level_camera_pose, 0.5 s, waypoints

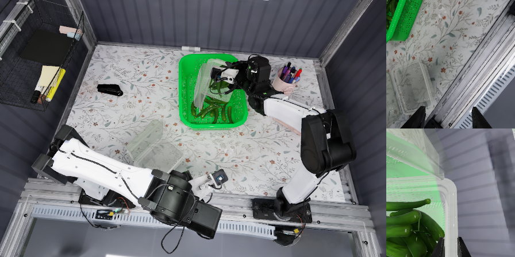R 146 654 625, -41 29 86, 23 -88 41, 12. L 9 652 162, 23 87 44, 47 30 -83, 49. Camera 854, 2 88 48, 100 -2 0
R536663406459529586523412541012 L502663291523587544547530417049

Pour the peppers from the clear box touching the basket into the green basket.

R535654397469497595513401501000 L502663290523587544547530417050
